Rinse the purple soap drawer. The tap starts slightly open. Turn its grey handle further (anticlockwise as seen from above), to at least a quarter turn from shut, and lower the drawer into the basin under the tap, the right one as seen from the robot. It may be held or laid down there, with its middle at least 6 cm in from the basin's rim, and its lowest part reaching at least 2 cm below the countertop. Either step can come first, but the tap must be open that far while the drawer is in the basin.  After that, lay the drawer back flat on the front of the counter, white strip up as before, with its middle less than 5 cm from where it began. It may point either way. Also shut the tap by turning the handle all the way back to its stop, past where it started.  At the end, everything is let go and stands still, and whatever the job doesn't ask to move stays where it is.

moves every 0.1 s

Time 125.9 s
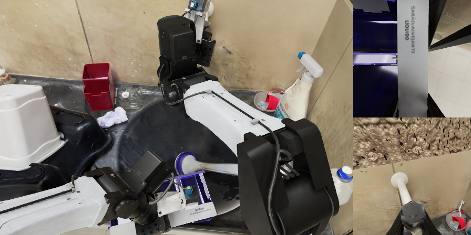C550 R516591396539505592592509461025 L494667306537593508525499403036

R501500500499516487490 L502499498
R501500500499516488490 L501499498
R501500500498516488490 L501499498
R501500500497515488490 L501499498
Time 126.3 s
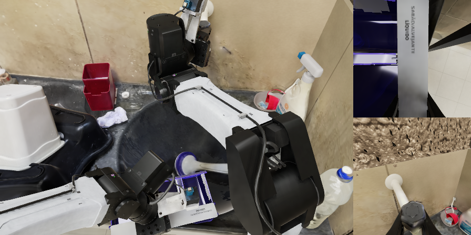C550 R516591396550504587586508450025 L495667306537592508523500403036

R500500500500500500490 L500500500
R500500500500500500490
hold
hold
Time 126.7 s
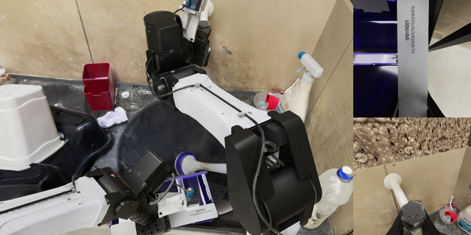C550 R516591396550506586586509449026 L495667306537592509522500402036

hold
hold
hold
R500500500502502498490 L500501499
R500500500502503497490 L500502499
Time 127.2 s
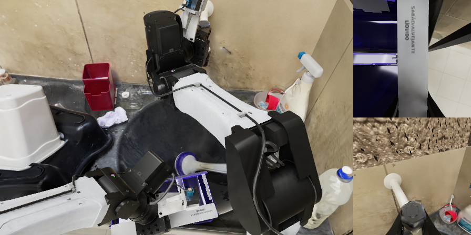C550 R516591396550507586586509449026 L495667306537592509522500402036

R500500500502503497540 L500502499500500500540
R500500500502503497540 L500501499500500500540
R499500501501502496537 L500501499499499501538
R490500502498498493508 L498502498499499501508
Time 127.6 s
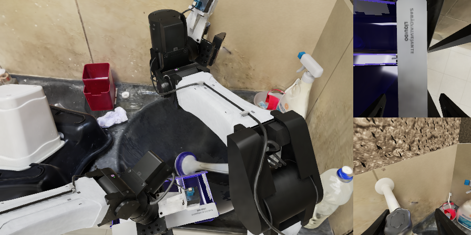C550 R521591396556506583581516444067 L495667307538592509522501402077

R484500502497496491500 L498502498
R484500503497496490500 L498502498
R487500503496496490500 L498502499
R488501503496497490500 L498502498
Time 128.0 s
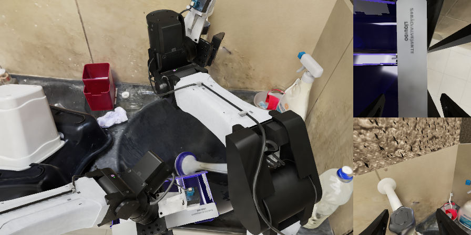C550 R519590396555505583582516445071 L495667307538592509522501402080

R487501493496497491500 L493490497
R485500482496498492500 L488479496
R484500468496489489500 L482463495
R486496456495480486500 L480450495
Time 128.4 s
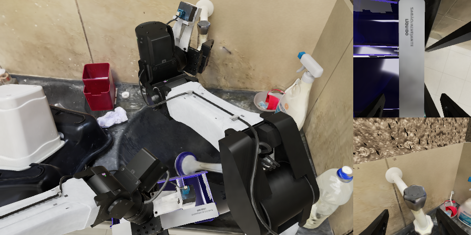C550 R513596391550506586586508450071 L492661306538592510524501403080

R494483453498474486500 L480450494
R496469458501471489500 L479457489497502503500
R495473474503478492500 L483476487496503504500
R494485488501485492500 L488488488496503504500
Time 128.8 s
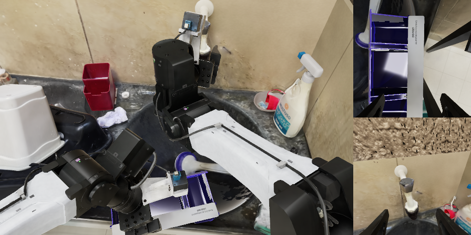C550 R512590379531503595595504469071 L488649306539592511524502403080

R493496498499491492500 L492495491497503502500
R496502499498494492500 L495494495
R498501498498496493500 L498492497
R500501497498497494500 L499492498
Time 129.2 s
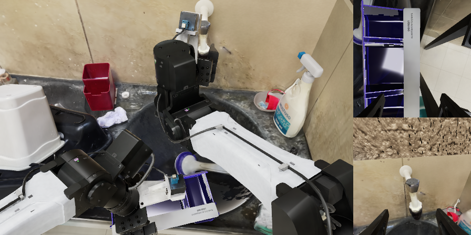C550 R510590379526503596596501474071 L487649304537593508523500403080

R501499497499498495500 L500492499
R502496497500499497500 L500494500
R503494497 L500497500
R504493497
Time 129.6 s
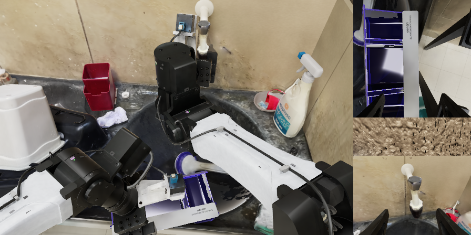C550 R510590379524504597597497476071 L487648304538592508522500402080

R503495498
R503499500
R502501501
R502501501
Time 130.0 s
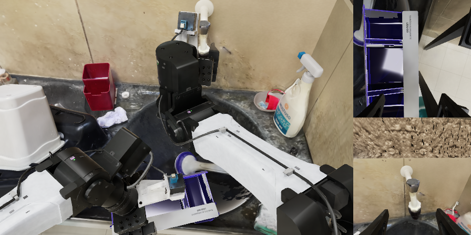C550 R511589378525503597597497475071 L487648304538592508522500402080

hold
hold
hold
hold
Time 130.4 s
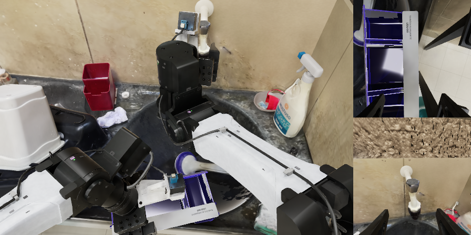C550 R511589378525503597597497475071 L487648304538592508522500402080

hold
hold
hold
hold
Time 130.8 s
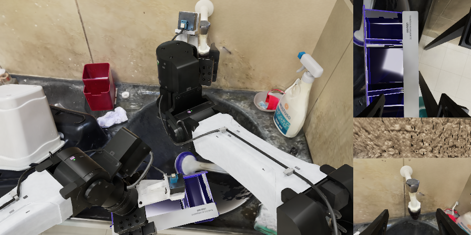C550 R511589378525503597597497475071 L487648304538592508522500402080

hold
hold
hold
hold
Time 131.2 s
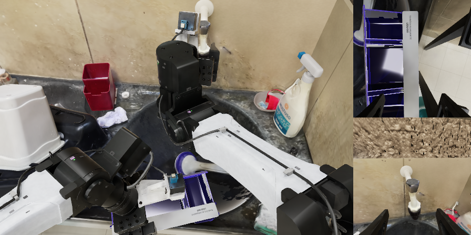C550 R511589378525503597597497475071 L487648304538592508522500402080

done
